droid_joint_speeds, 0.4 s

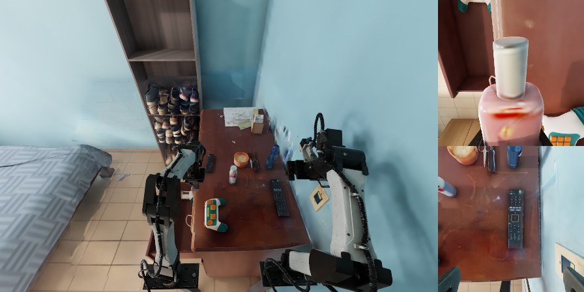R joints -14 77 98 -85 -7 -10, 270 -274 305, 45 1 -89, -3 -100 -2, 94. L joints -12 112 93 -70 0 -11, 364 154 96, 0 0 -100, -2 -100 0, 39. Camera -96 43 839, 70 -1 -72, -2 -100 0

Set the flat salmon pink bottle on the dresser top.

[0.00, 0.00, 0.00, 0.00, 0.00, 0.00, 0.00, -0.22, 0.23, 0.24, 0.07, 0.01, -0.22, 0.70]
